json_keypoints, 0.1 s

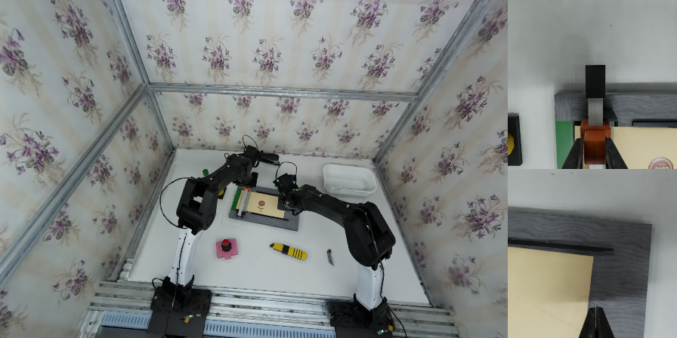R 392 -66 61, 47 -2 -88, -5 -100 0, 0. L 478 123 71, 34 -4 -94, -13 -99 0, 20. Camera -127 58 889, 65 4 -76, 7 -100 1
{"right": {"points": [335.5, -63.3, 166.9, 392.4, -56.2, 61.0, 391.5, -76.2, 61.1]}, "left": {"points": [437.7, 128.5, 184.2, 475.8, 103.4, 71.4, 480.9, 143.1, 71.4]}}

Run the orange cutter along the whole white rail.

{"right": {"points": [335.4, -63.4, 167.0, 392.5, -56.2, 61.2, 391.6, -76.2, 61.3]}, "left": {"points": [437.3, 128.7, 183.2, 474.6, 91.6, 70.7, 482.3, 155.4, 70.5]}}
